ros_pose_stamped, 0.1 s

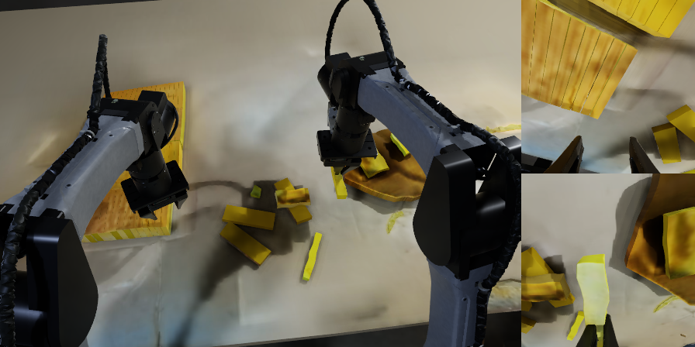R 401 -181 89, -4 0 -100, -7 -100 1, 8. L 356 163 85, -4 1 -100, 38 -93 -3, 45. Camera 23 22 707, 53 -6 -84, -12 -99 0
right_pose: {position: {x: 0.4005, y: -0.1810, z: 0.0893}, orientation: {x: 0.999, y: -0.033, z: -0.021, w: 0.003}}
right_gripper: {position: 0.0076}
left_pose: {position: {x: 0.3564, y: 0.1634, z: 0.0850}, orientation: {x: -0.981, y: -0.193, z: 0.020, w: 0.009}}
left_gripper: {position: 0.0447}

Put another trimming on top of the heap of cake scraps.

right_pose: {position: {x: 0.4148, y: -0.2176, z: 0.1077}, orientation: {x: 1.000, y: 0.015, z: 0.002, w: 0.001}}
right_gripper: {position: 0.0072}
left_pose: {position: {x: 0.3445, y: 0.1342, z: 0.0971}, orientation: {x: -0.968, y: -0.250, z: 0.005, w: -0.001}}
left_gripper: {position: 0.0448}
